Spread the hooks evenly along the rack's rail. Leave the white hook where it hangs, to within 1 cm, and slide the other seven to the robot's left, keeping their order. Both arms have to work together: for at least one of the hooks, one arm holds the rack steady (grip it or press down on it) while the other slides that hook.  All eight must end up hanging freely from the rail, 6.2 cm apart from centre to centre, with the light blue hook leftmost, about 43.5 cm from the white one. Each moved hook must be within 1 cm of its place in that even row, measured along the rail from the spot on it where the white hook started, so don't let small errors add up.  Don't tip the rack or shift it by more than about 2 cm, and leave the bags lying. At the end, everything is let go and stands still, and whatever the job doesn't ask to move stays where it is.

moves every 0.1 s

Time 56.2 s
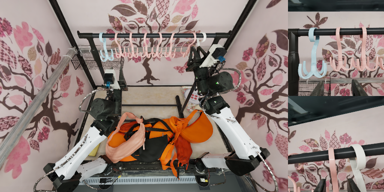C551 R555563371484449584596513526026 L469579355500452588600501500039

R499498501501496502500
R499498498
R501497498
R501497498
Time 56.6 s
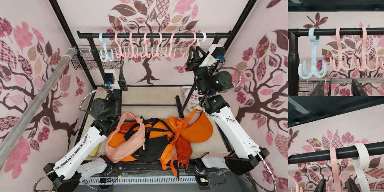C551 R555563372482449584595514529026 L469579355500452588600501500039

R502497498
R502497498
R503497498
R503497498
R503497498
R502497498
R502497498
R502497498
R502498498
R502497498
R502497498
R502497498
R502497498
R502497498
R502498498
R502498498
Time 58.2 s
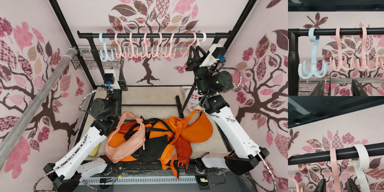C551 R555563371482448584595514529026 L469579355500452588600501500039

R502499499
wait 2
R500499500500504499500
R498498500500507498500
R496497505500509497500
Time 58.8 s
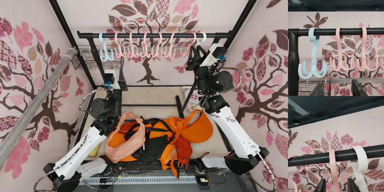C551 R555562371483448584595514528026 L469579355500452588600501500039

R494496511500510496500
R495497518500508496500
R496498522499506497500
R497499518499504498500
